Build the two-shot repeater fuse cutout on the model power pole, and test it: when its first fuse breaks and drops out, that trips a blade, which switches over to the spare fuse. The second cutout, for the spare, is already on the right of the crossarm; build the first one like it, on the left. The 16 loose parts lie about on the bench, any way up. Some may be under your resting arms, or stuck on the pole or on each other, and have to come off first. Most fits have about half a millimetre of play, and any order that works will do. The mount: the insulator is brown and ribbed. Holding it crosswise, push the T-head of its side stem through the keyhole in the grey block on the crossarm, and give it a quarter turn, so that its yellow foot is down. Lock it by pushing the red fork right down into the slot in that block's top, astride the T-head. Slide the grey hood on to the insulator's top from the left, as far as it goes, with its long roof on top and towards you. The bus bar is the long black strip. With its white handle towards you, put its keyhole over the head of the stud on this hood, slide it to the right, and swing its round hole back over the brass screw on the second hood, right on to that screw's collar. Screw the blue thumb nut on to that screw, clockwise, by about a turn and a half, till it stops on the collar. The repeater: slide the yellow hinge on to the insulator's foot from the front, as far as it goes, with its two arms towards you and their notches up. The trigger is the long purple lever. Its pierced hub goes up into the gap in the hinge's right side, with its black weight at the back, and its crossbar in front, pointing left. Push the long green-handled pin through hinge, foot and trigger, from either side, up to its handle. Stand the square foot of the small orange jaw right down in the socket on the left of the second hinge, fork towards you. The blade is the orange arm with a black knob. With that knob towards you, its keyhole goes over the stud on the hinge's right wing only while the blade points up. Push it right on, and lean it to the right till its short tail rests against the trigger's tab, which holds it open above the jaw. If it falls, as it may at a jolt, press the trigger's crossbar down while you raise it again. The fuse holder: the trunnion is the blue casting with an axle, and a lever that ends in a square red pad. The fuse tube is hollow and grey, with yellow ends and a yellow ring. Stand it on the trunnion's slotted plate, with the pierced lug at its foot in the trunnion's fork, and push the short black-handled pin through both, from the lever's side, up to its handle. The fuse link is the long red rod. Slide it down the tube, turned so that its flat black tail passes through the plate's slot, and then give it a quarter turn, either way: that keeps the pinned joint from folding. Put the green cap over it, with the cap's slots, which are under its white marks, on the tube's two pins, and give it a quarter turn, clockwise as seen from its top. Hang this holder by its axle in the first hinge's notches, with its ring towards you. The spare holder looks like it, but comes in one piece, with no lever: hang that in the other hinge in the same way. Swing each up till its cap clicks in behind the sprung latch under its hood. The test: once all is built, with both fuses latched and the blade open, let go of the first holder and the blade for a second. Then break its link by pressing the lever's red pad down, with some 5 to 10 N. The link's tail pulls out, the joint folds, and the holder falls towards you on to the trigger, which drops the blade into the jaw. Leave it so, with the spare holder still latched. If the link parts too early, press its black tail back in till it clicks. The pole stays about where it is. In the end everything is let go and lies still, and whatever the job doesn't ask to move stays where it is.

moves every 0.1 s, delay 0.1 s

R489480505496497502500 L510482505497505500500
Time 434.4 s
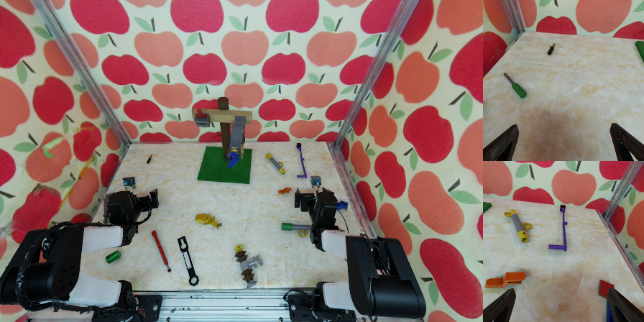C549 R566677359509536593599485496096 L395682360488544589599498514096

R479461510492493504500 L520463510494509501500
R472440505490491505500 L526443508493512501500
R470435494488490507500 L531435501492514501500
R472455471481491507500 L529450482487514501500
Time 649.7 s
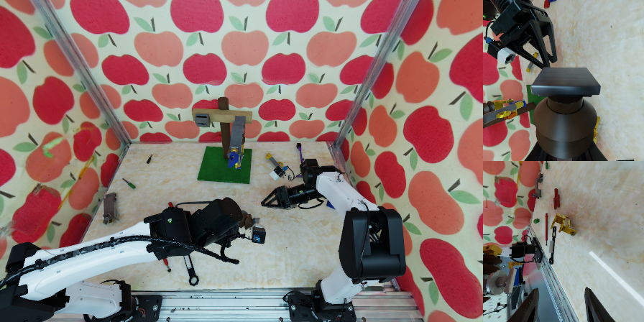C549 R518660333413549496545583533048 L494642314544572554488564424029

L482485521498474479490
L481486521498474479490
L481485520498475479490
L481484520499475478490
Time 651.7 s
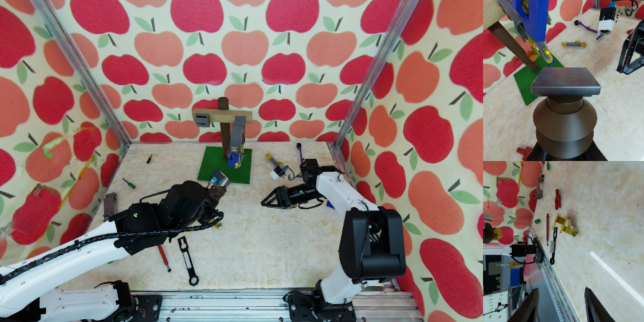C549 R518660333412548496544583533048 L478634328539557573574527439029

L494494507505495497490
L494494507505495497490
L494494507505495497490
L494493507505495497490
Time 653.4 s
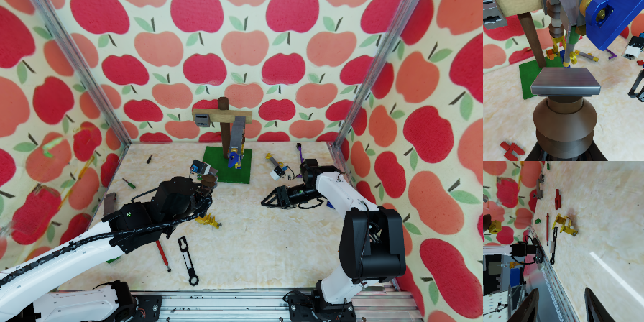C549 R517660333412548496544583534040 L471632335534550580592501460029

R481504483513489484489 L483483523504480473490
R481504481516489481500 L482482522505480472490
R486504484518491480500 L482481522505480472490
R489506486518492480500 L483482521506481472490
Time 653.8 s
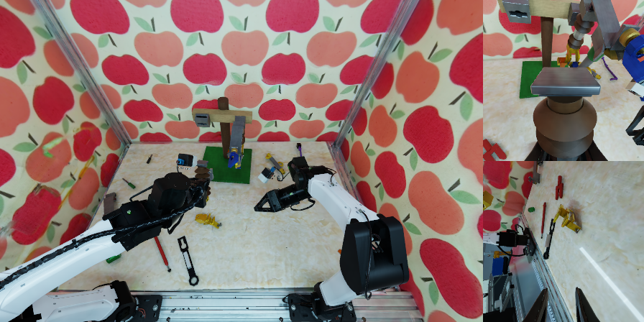C549 R510659328419558491547573550029 L467630340531544584595482474029

R491507488518494480500 L484483523506482472490
R491506490520495481500 L485484524507482471490
R491503491522497483500 L485483525507483471490
R491499493524498484500 L487484525508483471490
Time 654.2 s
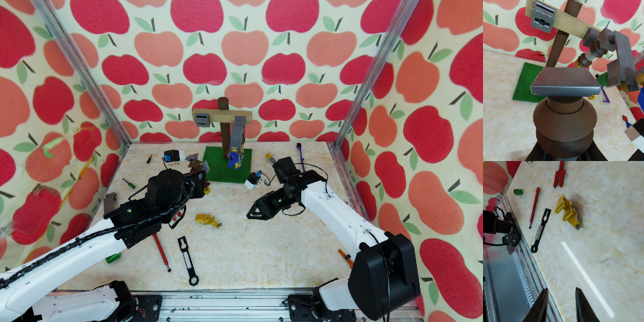C549 R504658322429571494549555568029 L464628345528536589590459488029

R491493498525499487500 L486485525508484471490
R490488503527500489500 L486489525507484471490
R489482510528501491500 L486490525507485471490
R486475514529501493500 L486489526508486471490
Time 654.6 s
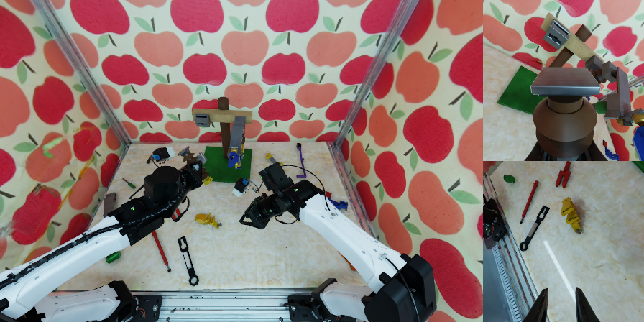C549 R498654317437578508547529584029 L461625353523525594575434499029

R484466518529501496500 L490490528510487472490
R481457521531502499500 L492491530511489472490
R487462519525503501500 L495492523510491478490
R488460519524503503500 L494491521510492479490
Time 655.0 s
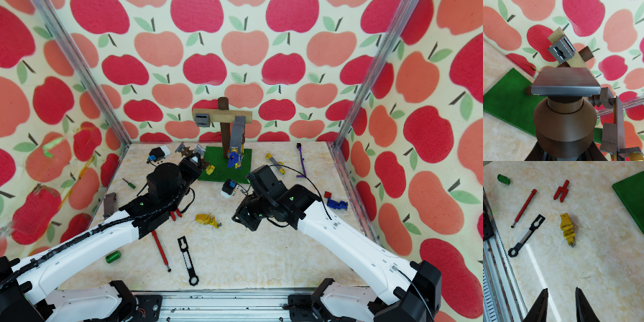C549 R491646318439576523544508590029 L460626361519516597558419502029

R487458521523502503500 L493489519511493479490
R484455521523501503500 L491490520511493480490
R481451524523500504500 L491494520511493481490
R481454527522500503500 L493496520511495481490
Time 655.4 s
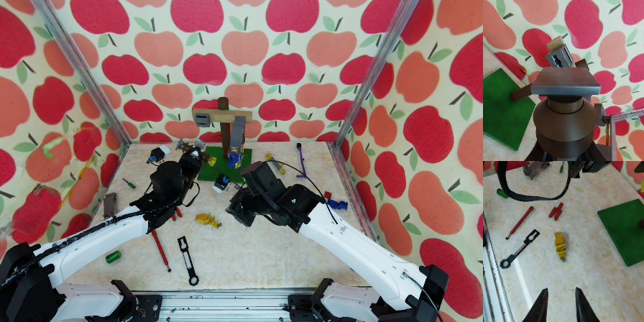C549 R487635321436569534541493591029 L459625366516507598544410499029

R480457528521500503500 L494496520512495480490
R486468522517501502500 L493494513510496485490
R485467522518502502500 L495497515512497484490
R483464525520502502500 L497500517515498483490
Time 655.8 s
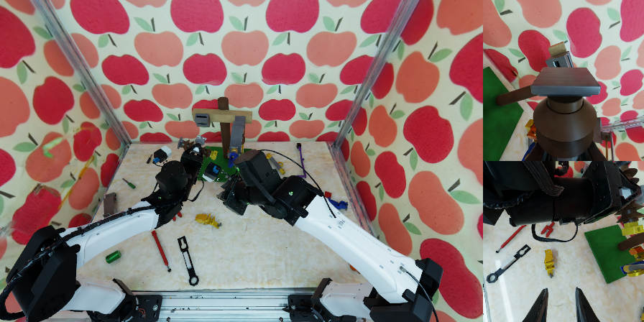C549 R482626326434563541539481590029 L459626372514499599531405495029

R481461527520502502500 L498504520515498483490
R481469529523506501500 L496512520517499482490
R483478529525510500500 L494509517519499479490
R488486523521510501500 L492499510518500482490
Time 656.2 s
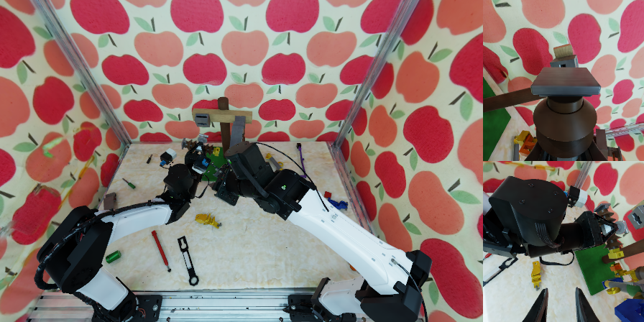C549 R476619331434556551538466586029 L460634380510488599517402486029

R491491523520513501500 L490498504519500483490
R495495523519515501500 L488493499519501483490
R494496521518515501500 L488496498519501484490
R496494519515513502500 L489500497515501488490
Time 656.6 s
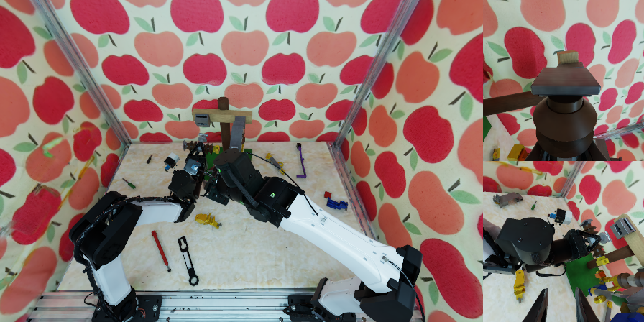C549 R472619334439548562542453578029 L458637384507475597504403475029

R498492517514513503500 L492494498511501491490
R500492515513512503500 L494488499509501494490
R499493512512511503500 L496485502507501496490
R500494511512511503500 L497487505506501498490
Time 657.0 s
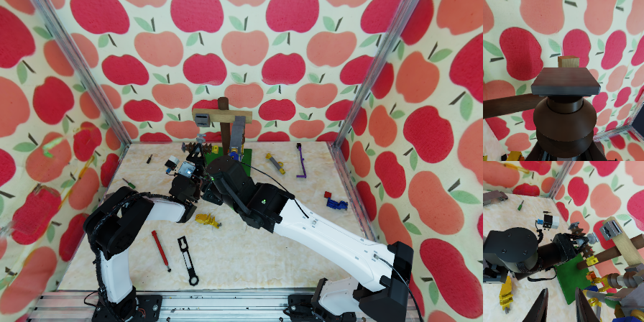C549 R471619336443543570547446570029 L457638384506469595498405469029

R500494511511511503500 L498490507505501498490
R500495510511511503500 L499494507504501499490
R501494510509510504500 L500498506
R502494509507509504500 L500499503
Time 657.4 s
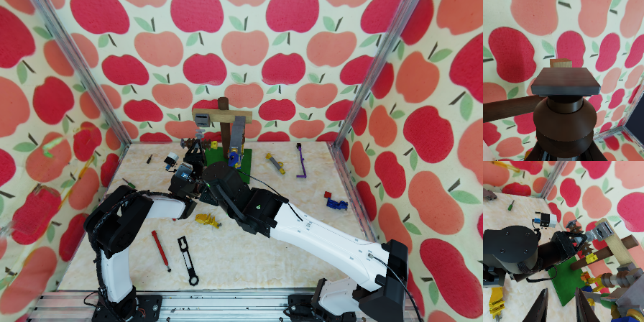C549 R470620337447538576550441564029 L457635387505466594496406466029

R503494508506507504500
R503495507505506503500
R502496506504506503500
R502496505504505503500
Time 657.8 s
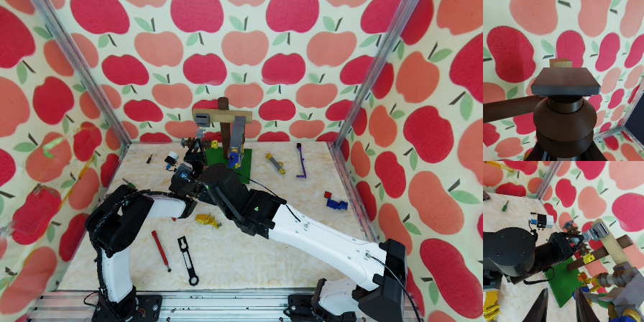C549 R470619337448536578551440562029 L457635387505466594496406466029

R502496505504505503500
R502496505504505503500
R502497505503505503500 L499497499
R502497504503505503500 L500496499
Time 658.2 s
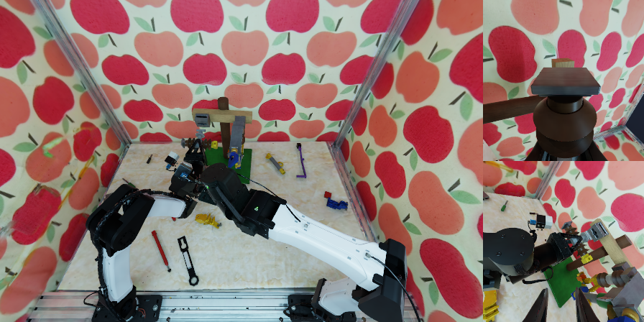C549 R470619338448536578551440562029 L457635387506466594496406466029

R502497504503505503500 L499497499
R502497504503505503500
R502497504503505503500
R502497505503505503500
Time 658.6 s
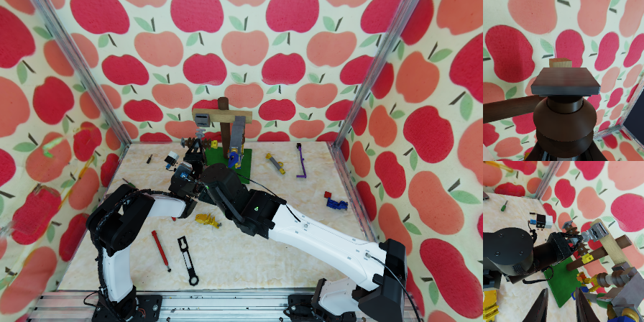C549 R470619338449535578552440561029 L457635387506465593495406465029

R502497504503504503500
R501498503502503503500
R501498502501503502500
R501498502501502502500
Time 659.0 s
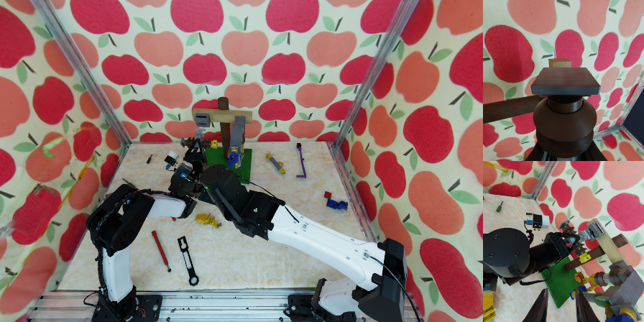C549 R470619338450534580553439559029 L457635387506465593495407465029

R501498502
R501498502
R501498502
R501498502
R501499502
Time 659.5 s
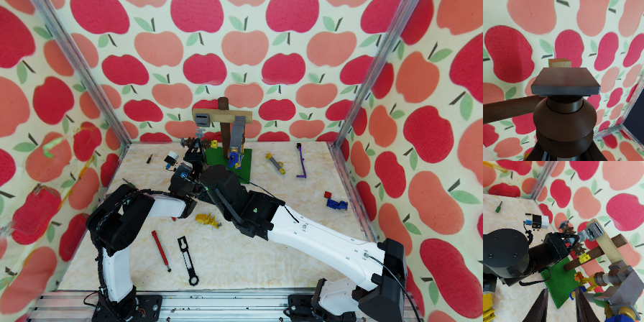C549 R470618338450533580554439558029 L457635387506465593496407465029

R501499501
hold
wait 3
L501499504
L501499507499500501490
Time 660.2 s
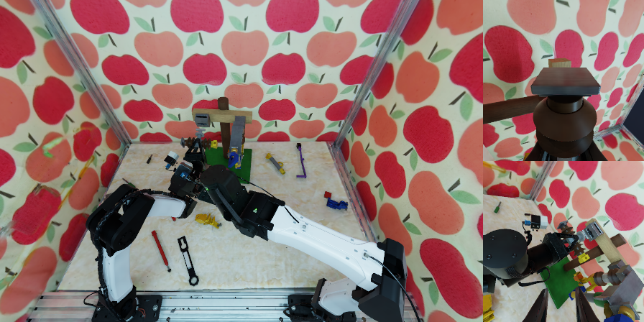C549 R470618339451532581555439558029 L456635387506464593496407465029

L502498509
L502500509
L504502509497500502490
L505504510497501502490
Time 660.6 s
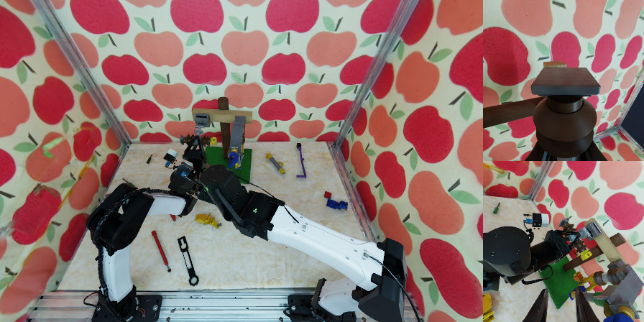C549 R470618339451532581555440557029 L456632389505463593495407463028

L505504511497501502490
L504505509497501502490
L504507506497501502490
L504507504497501502490
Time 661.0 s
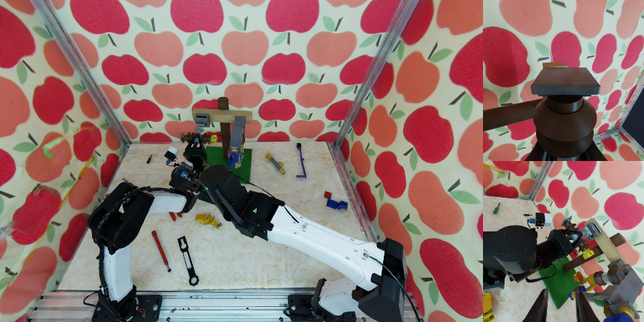C549 R470618339451532581555440557029 L456632391505463593496407463028

L504506503497501502490
L504505503497501502490
L504505503497501502490
L504504503
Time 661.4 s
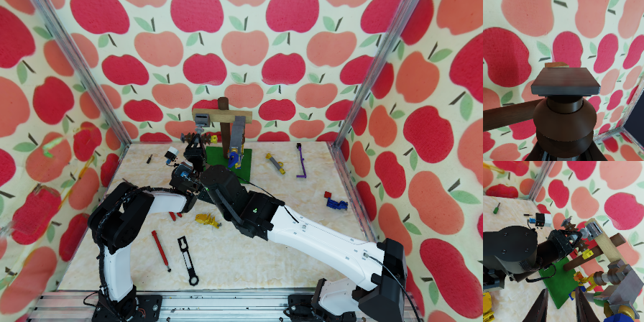C549 R470618339451532581555440557029 L456632391505464593496407464028

L504504502
L504503502
L504503502
L504503502
L504503502
L504503502
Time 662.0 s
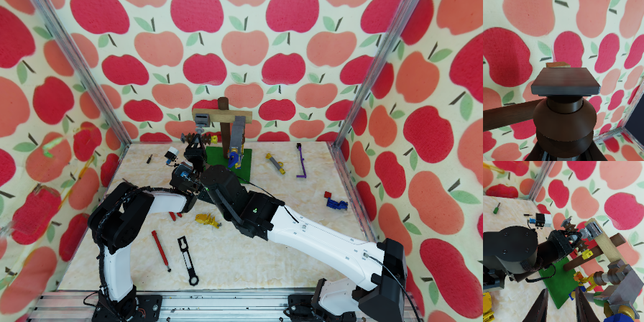C549 R470618339451532581555440557029 L456633391505465593497406465028

L503502502
L503501501
hold
hold
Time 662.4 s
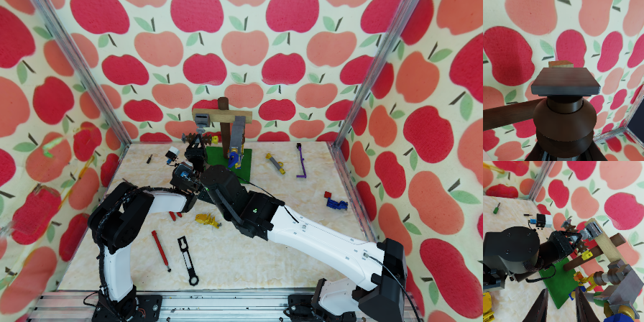C549 R470618339451532581555440557029 L457633392506466594497406466028

hold
hold
L501498500
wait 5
L501499500
hold
hold
hold
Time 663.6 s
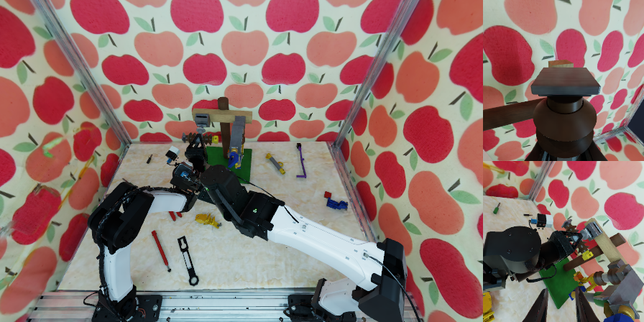C549 R470618339451532581555440557029 L457633392506466594497406466028

hold
hold
L500500501
hold
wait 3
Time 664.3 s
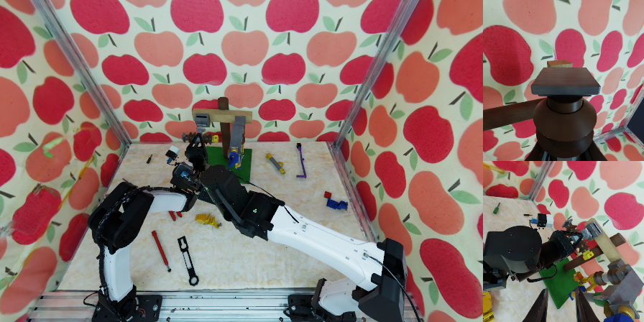C549 R470618339451532581555440557029 L457633392506466594497406466028

hold
L501501500
L502501500499501500490
hold
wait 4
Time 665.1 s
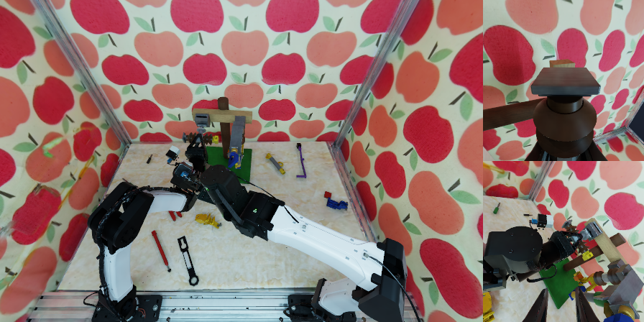C549 R470618339451532581555440557029 L457633392506467594498406467028

hold
L501498499
L501498498
L501498499
L501498499
L501498499
L501498499
L501498499
L501498499
L500498499
L500498499
L499498499
L499498499
L499498499
L499498499
L499498499
L497498500
L496498501
L496498501
L496498501
L497498500
L498498500
L498498500
L498498500
L497498500
L497498500
L497498500
L498498500
L498498500
L498498500
L498498500
L500500498
L501501496
L502502494
L502503492
L502503492
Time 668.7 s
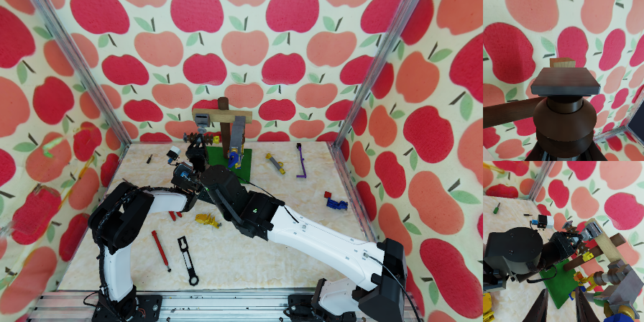C549 R470618339451532581555440557029 L459634392507467594497406467028

L500503493
L496501495
L494501496
L494501497
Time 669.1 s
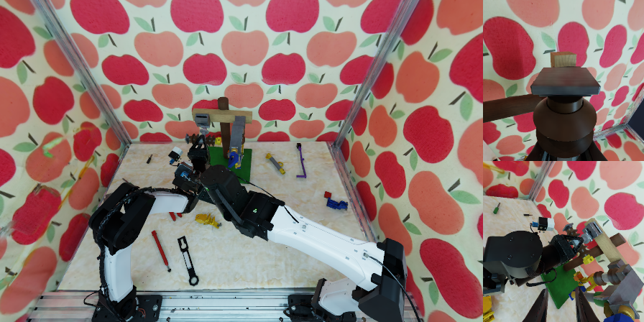C549 R470618339451532581555440557029 L460634391509467594497405468028

L494501497
L494501497
L494501497
L494501496
L495501497
L496500498
L497498498
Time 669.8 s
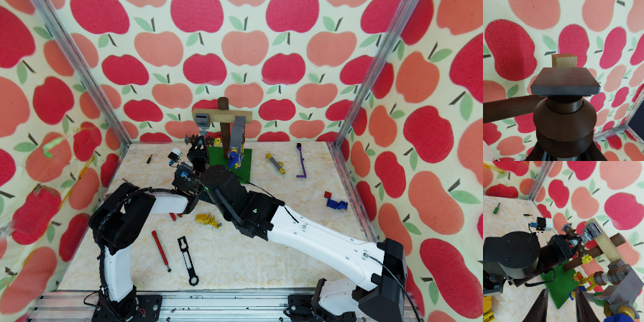C549 R470618339451532581555440557029 L459635391507467594496406467028

L497499498
L498499499
L498499499
L498499499
L498499499
L498499499
L498499499
L498499499
hold
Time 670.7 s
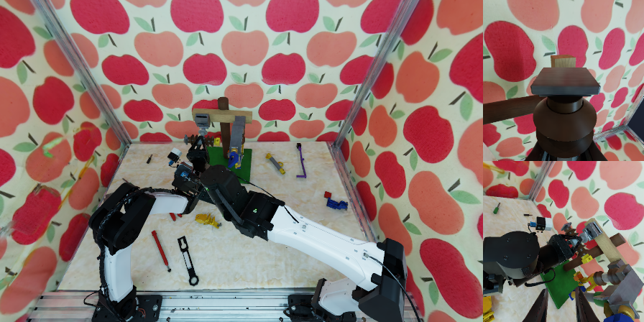C549 R470618339451532581555440557029 L459635390507467594497406467028

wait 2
L499498499
L498497501
L496496503
L496495504
L495493505
L495492507501500499490
L497492506
